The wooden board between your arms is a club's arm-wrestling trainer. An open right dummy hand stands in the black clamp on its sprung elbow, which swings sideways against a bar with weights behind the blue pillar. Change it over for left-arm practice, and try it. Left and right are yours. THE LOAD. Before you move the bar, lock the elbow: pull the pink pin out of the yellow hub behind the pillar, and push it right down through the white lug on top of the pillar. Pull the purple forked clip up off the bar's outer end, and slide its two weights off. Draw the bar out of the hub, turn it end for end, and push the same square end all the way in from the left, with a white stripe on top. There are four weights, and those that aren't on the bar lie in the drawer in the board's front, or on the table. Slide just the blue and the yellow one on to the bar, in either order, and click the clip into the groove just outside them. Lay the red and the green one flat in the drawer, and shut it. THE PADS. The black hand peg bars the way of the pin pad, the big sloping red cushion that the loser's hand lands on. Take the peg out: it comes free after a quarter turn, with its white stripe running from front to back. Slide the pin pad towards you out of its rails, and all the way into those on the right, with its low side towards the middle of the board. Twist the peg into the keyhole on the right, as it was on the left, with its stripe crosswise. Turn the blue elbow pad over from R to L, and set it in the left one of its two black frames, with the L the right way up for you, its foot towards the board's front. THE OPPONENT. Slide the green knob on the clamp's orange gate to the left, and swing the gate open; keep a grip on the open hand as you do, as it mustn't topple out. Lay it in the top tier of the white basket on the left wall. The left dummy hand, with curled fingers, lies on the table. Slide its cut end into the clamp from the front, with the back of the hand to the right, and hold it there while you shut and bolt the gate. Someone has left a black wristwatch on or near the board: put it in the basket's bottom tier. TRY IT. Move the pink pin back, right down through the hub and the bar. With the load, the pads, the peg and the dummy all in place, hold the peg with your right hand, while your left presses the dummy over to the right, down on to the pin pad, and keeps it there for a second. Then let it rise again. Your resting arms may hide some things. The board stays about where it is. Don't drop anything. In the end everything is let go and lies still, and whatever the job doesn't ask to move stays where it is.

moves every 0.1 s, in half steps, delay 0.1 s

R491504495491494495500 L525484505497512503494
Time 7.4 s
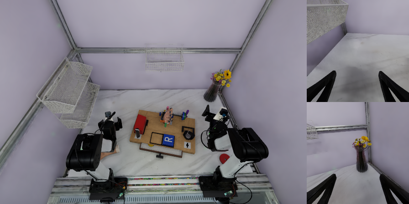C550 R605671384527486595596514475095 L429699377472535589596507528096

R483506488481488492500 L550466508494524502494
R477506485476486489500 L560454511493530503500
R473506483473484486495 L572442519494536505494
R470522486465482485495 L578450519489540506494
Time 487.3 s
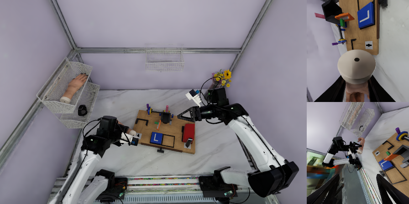C550 R533634342405531501526578556080 L468673341536573559475568431045

R444442491486476534500 L580412535567548474490
R470464498491484520500 L581406533568548473490
R488478502496492511500 L581402527569548475490
R494488499498494507500 L581396524571548473490
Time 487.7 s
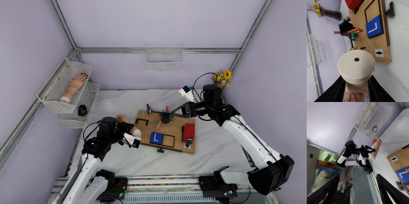C550 R524626341402516490508584553080 L476668343552558562471581449045

R496494501498496504500 L582392518573548472490
L580388513574548471490
L578386507574548471490
R498504501 L575384501577548471490
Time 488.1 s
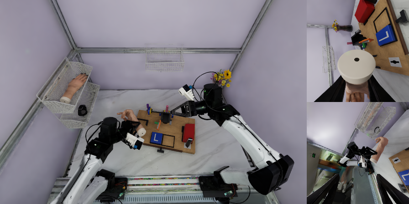C550 R524625341402514489506585553080 L483663344566544561472590466045

R500504500 L576384495577548471490
L574386489577548471490
L571384483577548471490
L568382476578548470490
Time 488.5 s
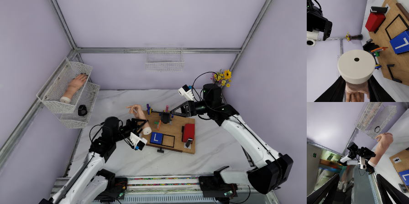C550 R524625341402513488505585552080 L493656344580526554477597488045

L564382468578548470490
L562382460580546469490
L556388455578542470490
L548396451574538471490
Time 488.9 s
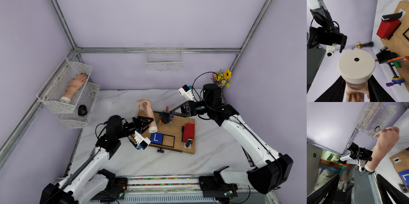C550 R524625341402513488505585552080 L503648343591508541487599510045

L535404451568532473490
L520420461556522477490
L514426463552520478490
L512432464549516481490
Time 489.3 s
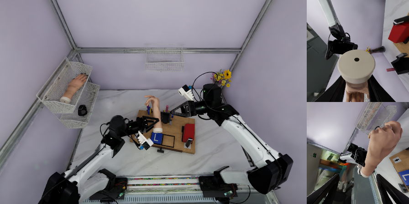C550 R524625341402513488505585552080 L510641339596494526498596529045

L514436466546516481490
L512438467545514482490
L509438470545514482490
L507438471543512480490
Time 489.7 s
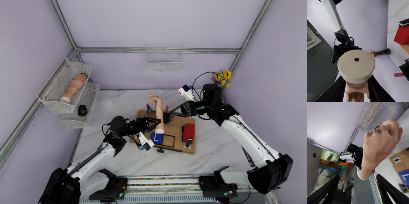C550 R524625341402513488505585552080 L512639337598490519503594535045

L509434470543512480490
L504436471542510482490
L500438474540508483490
L496440480537506483490
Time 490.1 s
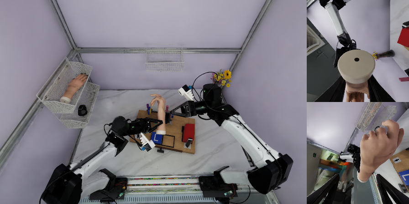C550 R524625341402513488505585552080 L514638335598487515506592538045

L496442483536504484490
L496444483533504484490
L495444484533502484490
L495448484531502485490
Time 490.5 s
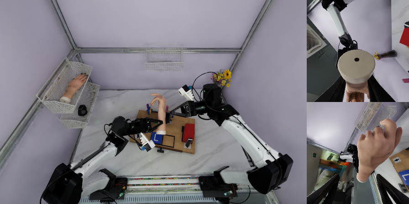C550 R524625341402513488505585552080 L514637334598486513508591540045

L494456487526502487490
L496464488522500490490
L497474493516500492490
L498482494513498494490
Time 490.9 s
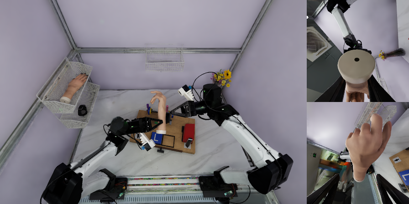C550 R524625341402513488505585552080 L514632333598481510512587548045

L497488497507498497490
L499494498
hold
hold
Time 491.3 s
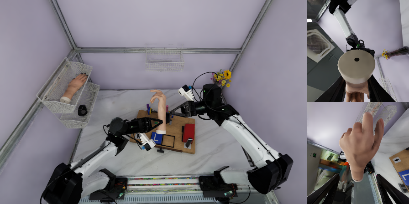C550 R524625341402513488505585552080 L514631332597479509514584552045

hold
R480502498500500500494
R465502495500500497494
R459502494
R462500500
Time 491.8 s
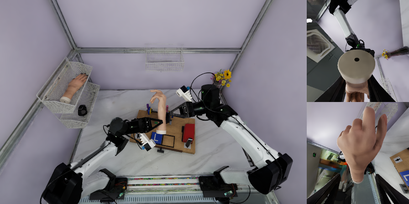C550 R521626339402514486505585552075 L514631332597478509514584553045

R466500509
R469502512 L500502503
R473502511 L501504504
R475502510 L500504503
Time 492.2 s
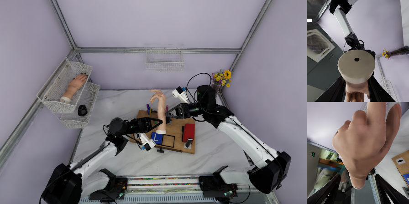C550 R517626338402515486506585553075 L514630332597478510514584553045

R475504510
R474504509
R476506509
R482504509
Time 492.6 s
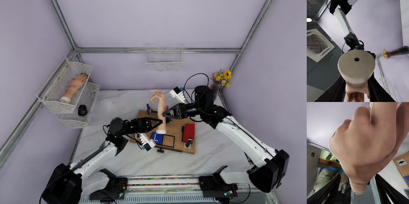C550 R514626338402515487506585553075 L514630332597478510513584552045

R488502510
R490502510
R492502509
R491502508
